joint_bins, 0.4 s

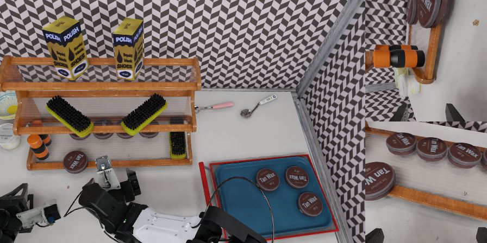R joints 59 126 79 7 39 23, 372 106 68, 84 18 -51, 26 -96 7, 93. L joints 11 87 8 57 15 87, 332 323 69, 92 -9 -38, -39 -14 -91, 39. Camera 9 -3 895, 55 -11 -83, -6 -99 9

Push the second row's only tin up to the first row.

119 91 80 137 122 126 255 65 144 131 142 66 105 110
